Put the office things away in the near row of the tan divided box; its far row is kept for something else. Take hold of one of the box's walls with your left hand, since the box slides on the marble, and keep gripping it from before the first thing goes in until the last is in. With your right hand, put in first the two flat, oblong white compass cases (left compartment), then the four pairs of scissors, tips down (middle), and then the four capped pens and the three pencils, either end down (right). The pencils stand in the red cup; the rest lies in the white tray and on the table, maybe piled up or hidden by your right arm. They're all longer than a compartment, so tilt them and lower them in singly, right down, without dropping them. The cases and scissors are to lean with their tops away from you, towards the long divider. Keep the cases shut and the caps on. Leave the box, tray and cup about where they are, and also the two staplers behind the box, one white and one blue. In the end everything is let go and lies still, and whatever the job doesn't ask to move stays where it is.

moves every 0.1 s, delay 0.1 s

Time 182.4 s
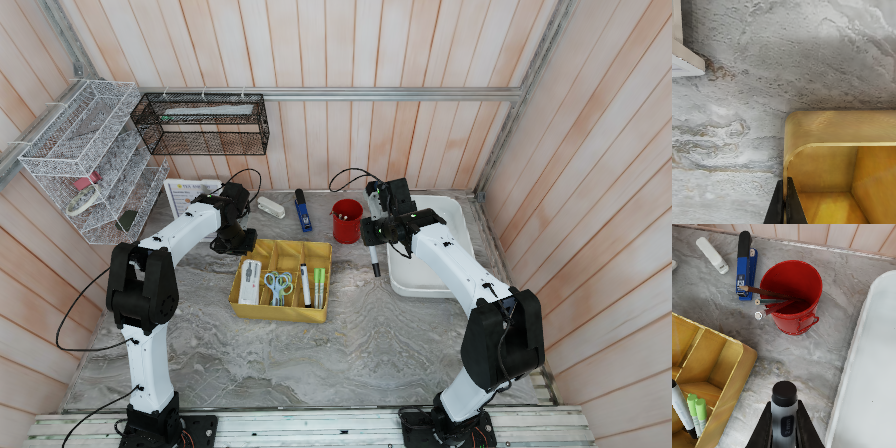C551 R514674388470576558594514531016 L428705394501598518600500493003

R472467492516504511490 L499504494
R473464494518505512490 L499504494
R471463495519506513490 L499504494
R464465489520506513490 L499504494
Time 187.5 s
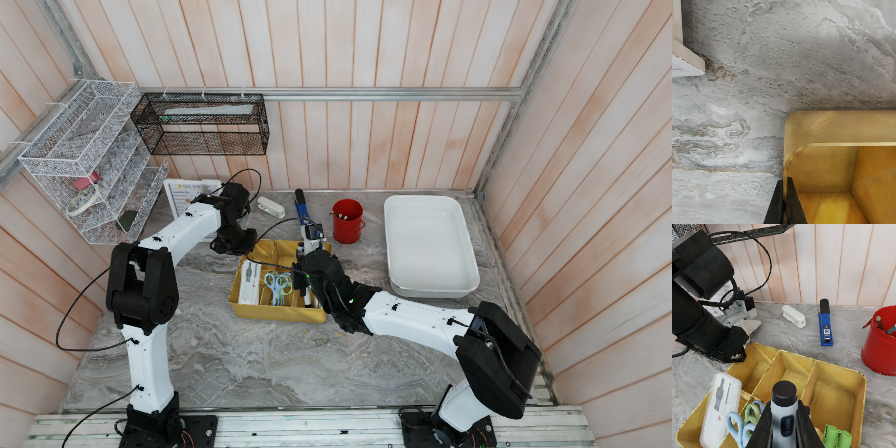C551 R473671369457535583590522537016 L428705394501598518600500493003

R493524498504501508490 L499504494
R493521498504502508490 L499504494
R493520498504502508490 L499504494
R494518498503501506490 L498504494
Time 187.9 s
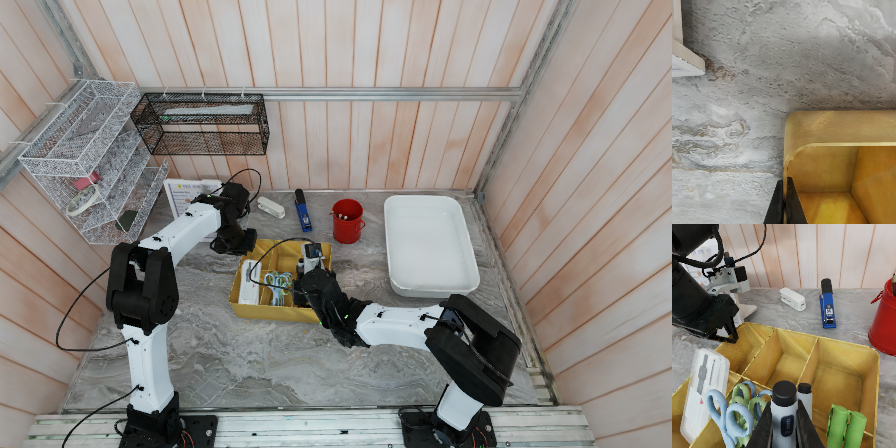C551 R472685367457536583590522537016 L428705394501598518600500493003

R496517498502501505490 L499504494
R497505500503501505490 L499504494
R497495501503501505490 L499504494
R497490502503501505514 L499504494
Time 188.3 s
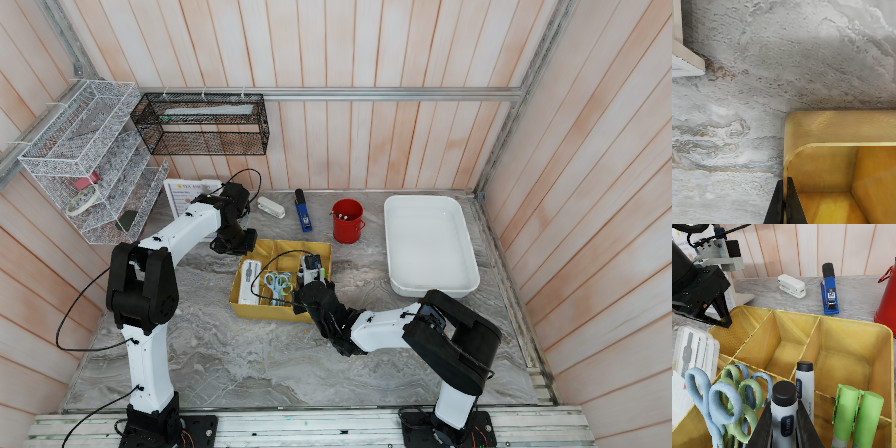C551 R472693366458536583590522537016 L428705394501598518600500493003

R498491501502501504513 L499504494
R498492501502501504510 L499504494
R498493501502501504500 L499504494
R498493501502501503500 L499504494
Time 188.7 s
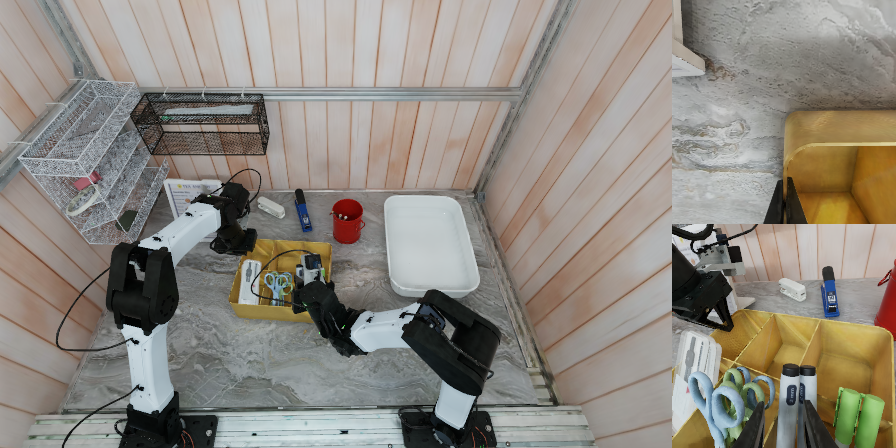C551 R471692367457535584590522537028 L428705394501598518600500493003

R498494501502500503500 L499504494
R504493493501500500500 L498504494
R509491485500499496500 L499504494
R515484488503495492500 L499504494
